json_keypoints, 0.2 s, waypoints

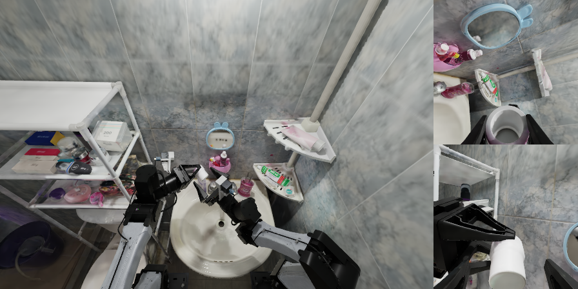R 280 59 337, 63 68 37, 72 -70 6, 82. L 303 91 348, 63 -77 -13, -20 -31 93, 42. Camera -79 28 867, 71 -2 -71, -1 -100 2
{"right": {"points": [203.7, -22.6, 293.5, 243.2, 94.8, 334.4, 316.4, 23.5, 340.3]}, "left": {"points": [227.5, 182.8, 362.9, 297.1, 81.2, 376.6, 309.2, 100.5, 319.3]}}

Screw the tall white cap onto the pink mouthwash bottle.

{"right": {"points": [205.5, -21.3, 290.3, 260.2, 81.5, 332.2, 303.1, 39.7, 335.8]}, "left": {"points": [227.4, 182.8, 363.1, 301.2, 87.8, 357.4, 305.1, 94.1, 338.8]}}
